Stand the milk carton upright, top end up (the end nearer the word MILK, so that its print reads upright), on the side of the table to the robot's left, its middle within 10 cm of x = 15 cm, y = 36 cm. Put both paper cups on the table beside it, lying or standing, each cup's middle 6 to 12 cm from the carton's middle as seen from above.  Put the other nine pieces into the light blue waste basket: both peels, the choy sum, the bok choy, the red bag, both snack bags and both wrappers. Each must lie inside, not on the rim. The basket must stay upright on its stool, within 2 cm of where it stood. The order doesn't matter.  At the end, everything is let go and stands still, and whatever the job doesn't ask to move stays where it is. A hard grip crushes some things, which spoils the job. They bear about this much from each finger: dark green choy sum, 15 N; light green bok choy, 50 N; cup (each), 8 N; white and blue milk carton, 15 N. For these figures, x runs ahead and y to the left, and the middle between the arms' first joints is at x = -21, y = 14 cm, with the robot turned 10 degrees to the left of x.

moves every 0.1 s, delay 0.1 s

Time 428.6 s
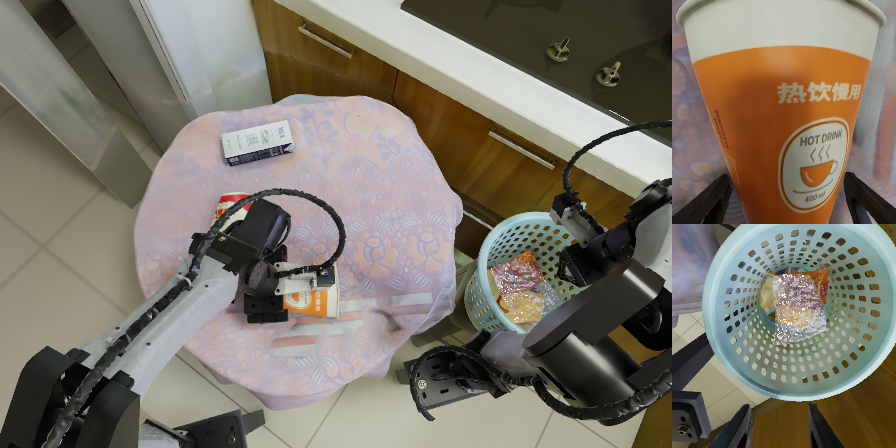C570 R602686291500600500594501535040 L477695284521598501506500400081

L500506500499499501495
L501505500499499501495
L500504500
hold
hold
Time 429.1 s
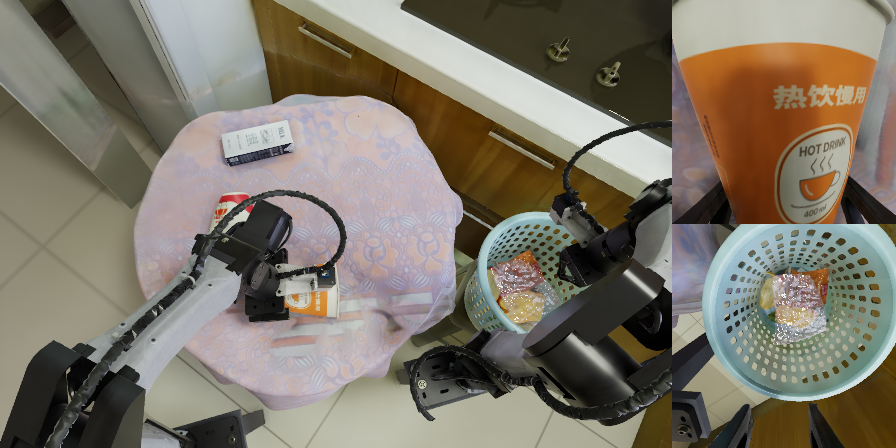C570 R602686291500600500594501535040 L477696284520598500507499400074

hold
hold
L499500500500500500495
L499500500500500500495
hold
hold
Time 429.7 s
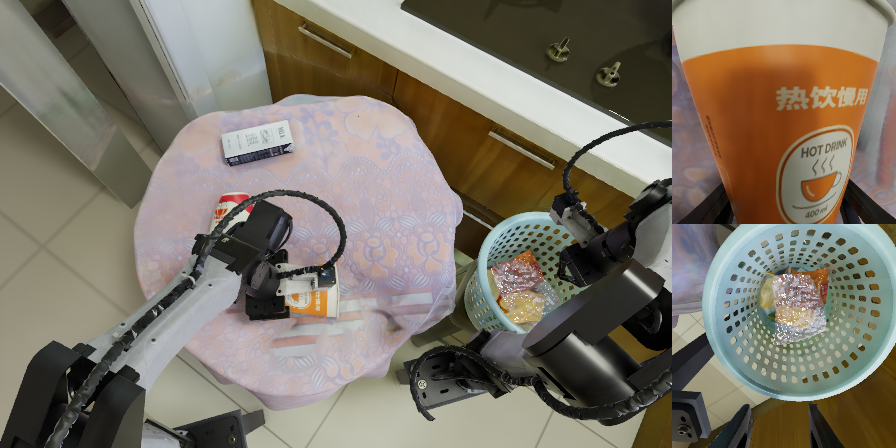C570 R602686291500600500594501535040 L477696284520598501507499400070

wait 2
L500500500500500500495
L500500500500500500495
L500500500500500500495
L500500500500500500509
hold
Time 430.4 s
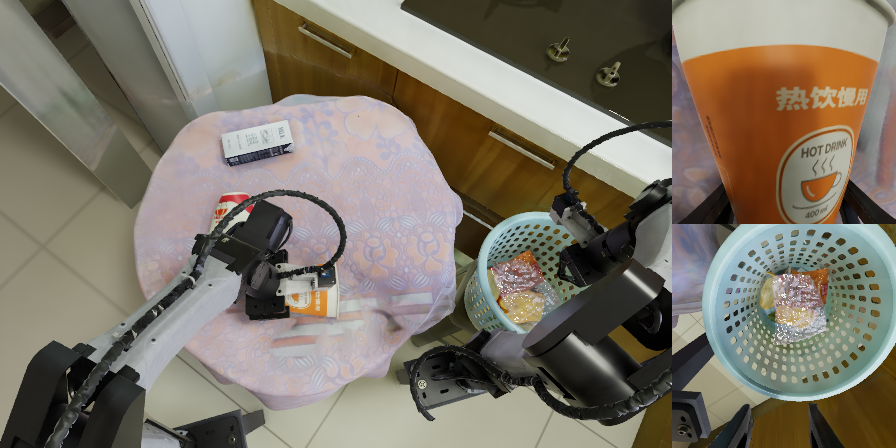C570 R602686291500600500594501535040 L477696284520598501507499400069

hold
L498495497499500501500
L497489493497500502500
L496479492497500502500
L496469492496500502500
L498457497
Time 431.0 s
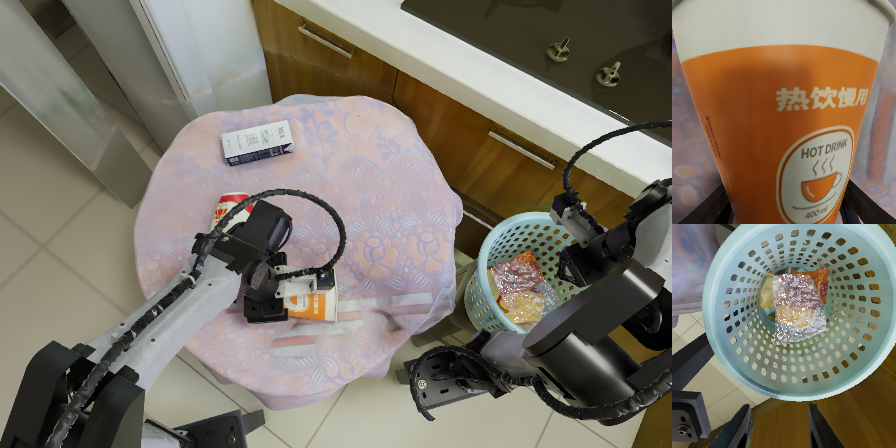C570 R602686291500600500594501535040 L476695282519598497507495400069

L500449502
L502452504504500499500
L503458506505500498500
L501472503504500499500
L501481502
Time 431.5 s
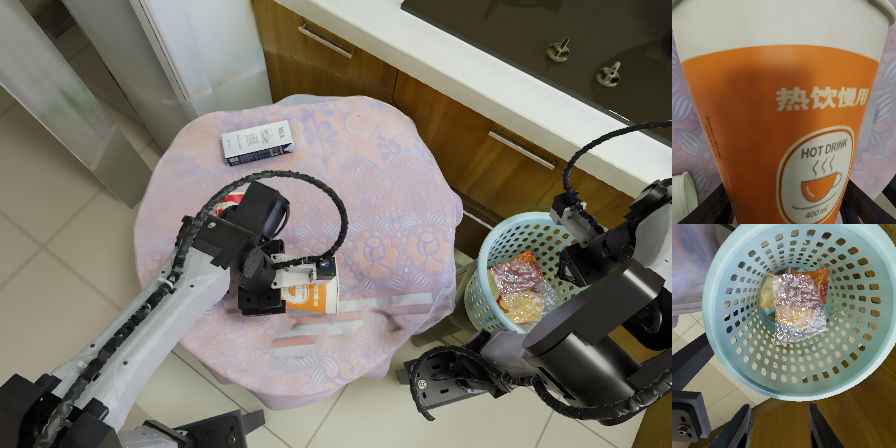C570 R602686291500600500594501535040 L477682284520598499507498400069

L500487501
L501488502
L501488503
L502487504503500499500
L502488504503500499500
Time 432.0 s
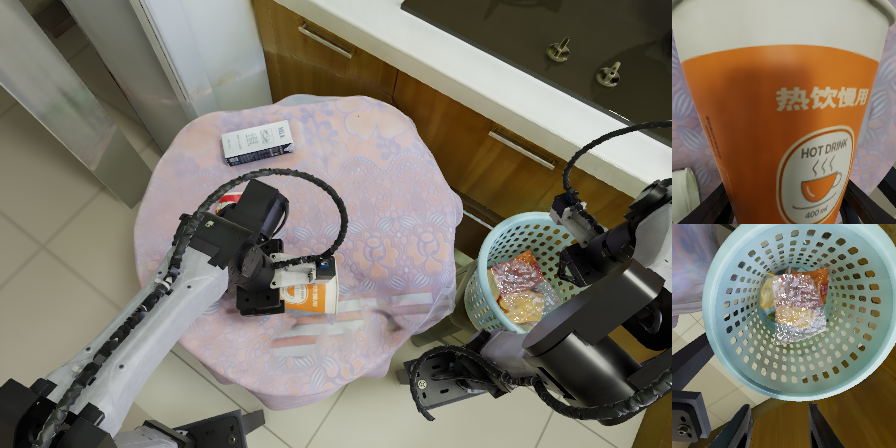C570 R602686291500600500594501535040 L476680283519598499507497400069

L501492503
L500497501
hold
hold
hold
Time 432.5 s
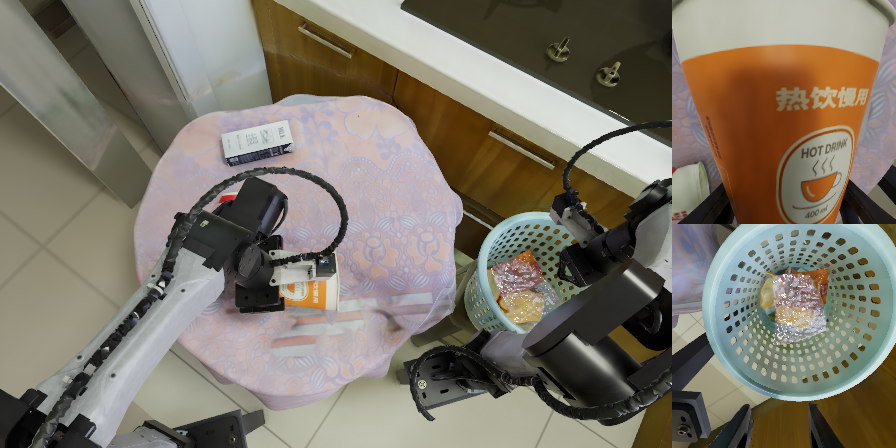C570 R602686291500600500594501535040 L477678284520598501507500400069

hold
L489501501500505500500
L478501502500510500500
L460501506500514500500
L447501508499515499500
L438500510499517499500
L436500511499519498500
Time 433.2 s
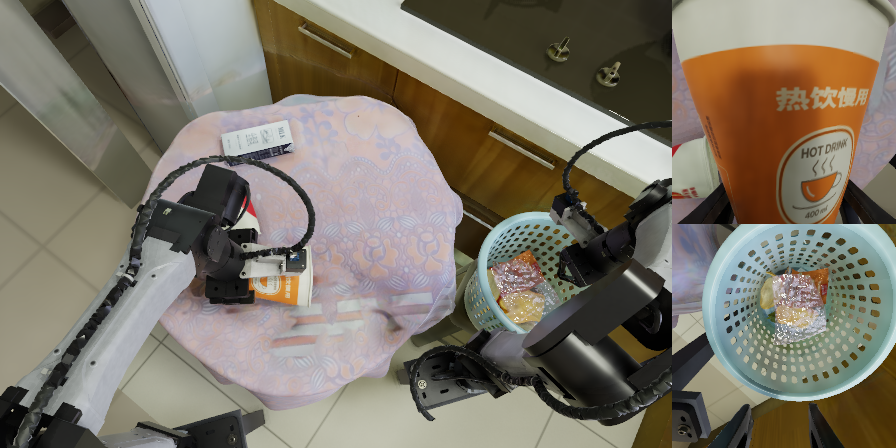C570 R602686291500600500594501535040 L463678288518598500501500400069

L435501515499519498500
L434504517499519498500
L437514516498516498500
L439522514498513497500
L456536511498509498500
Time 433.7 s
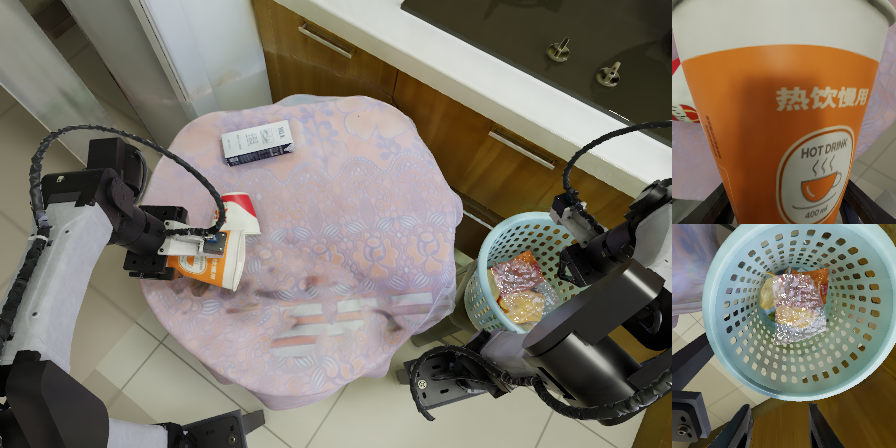C570 R602686291500600500594501535040 L434678297518598501490502401069

L471546510500506498500
L488544506501506498500
L497541500499505498500
L501534494497503498500
L502530491496502498500
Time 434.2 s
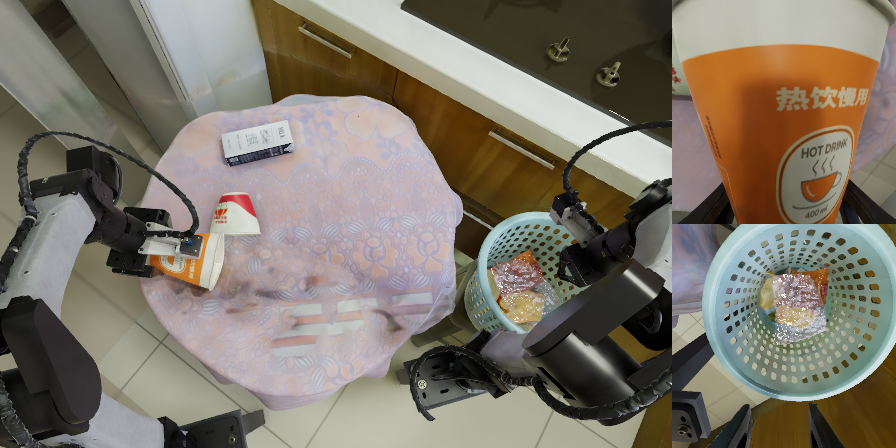C570 R602686291500600500594500535040 L424690300518598500486502401069

L502523491496502497500
L502517492496502498500
L501513493496502498514
L502512492496501498512
L502512491496501498506
